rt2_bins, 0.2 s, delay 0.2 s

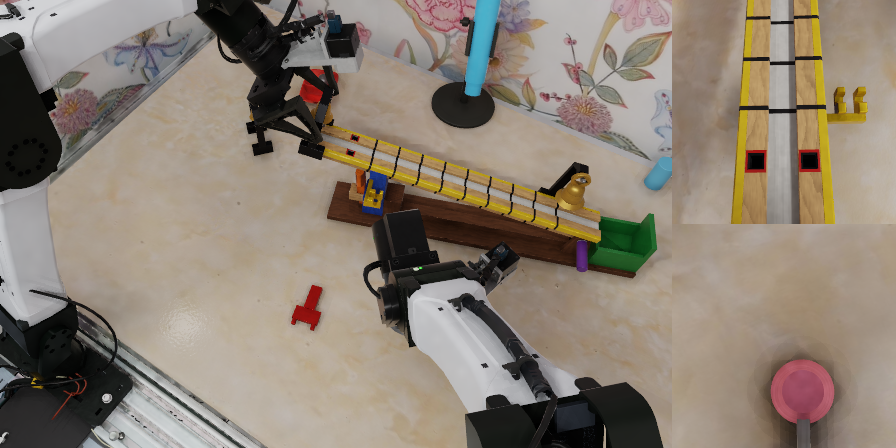R 324 -109 41, 49 -19 -85, -38 -93 -1, 32. L 418 161 198, 21 -58 -78, -95 -32 -2, 85. Camera -7 -140 714, 46 30 -83, 54 -84 -1

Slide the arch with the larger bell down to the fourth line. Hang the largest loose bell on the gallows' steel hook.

0 129 127 125 127 129 128 168 128 128 128 128 128 128 19
